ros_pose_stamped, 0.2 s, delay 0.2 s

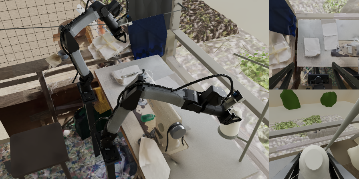R 544 -467 275, 88 -21 -42, -23 -97 -1, 61. L 273 274 329, 50 2 -87, 2 -100 -1, 93. Camera -159 -1008 1100, 28 69 -66, 93 -37 0
right_pose: {position: {x: 0.5442, y: -0.4670, z: 0.2749}, orientation: {x: 0.838, y: -0.101, z: 0.533, w: 0.058}}
right_gripper: {position: 0.0613}
left_pose: {position: {x: 0.2731, y: 0.2743, z: 0.3287}, orientation: {x: -0.966, y: -0.007, z: -0.257, w: 0.006}}
left_gripper: {position: 0.0932}

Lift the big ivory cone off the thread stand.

right_pose: {position: {x: 0.5392, y: -0.4550, z: 0.3140}, orientation: {x: 0.839, y: -0.084, z: 0.534, w: 0.050}}
right_gripper: {position: 0.0512}
